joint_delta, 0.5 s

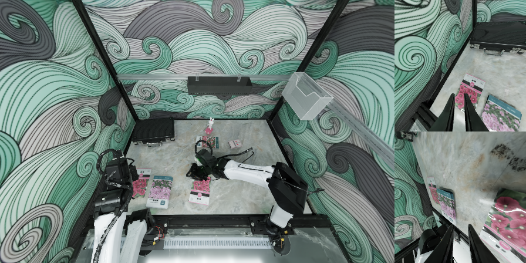R joints 53 105 65 -11 -23 67, 219 102 85, 4 69 -73, -6 -72 -69, 21. L joints 12 34 44 -50 -20 -2, 196 402 218, 63 48 -61, 46 -86 -20, 15. Camera -55 60 795, 64 0 -77, 0 -100 0

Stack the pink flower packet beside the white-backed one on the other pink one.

R397490549369443380501 L289516516385370438501
